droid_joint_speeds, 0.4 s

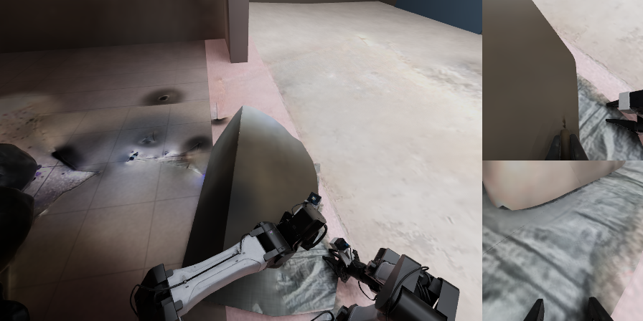R joints -45 86 21 -14 -54 -78, 233 -290 23, 66 49 -57, 61 -79 2, 38. L joints -63 96 87 -33 -18 -14, 260 -153 246, 59 -50 -63, -65 -76 -2, 9. Camera -48 53 856, 69 -3 -72, -4 -100 0

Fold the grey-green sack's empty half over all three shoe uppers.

[0.00, -0.02, -0.02, 0.02, 0.00, 0.03, 0.60, -0.04, 0.27, -0.03, 0.09, 0.01, -0.11, 1.00]
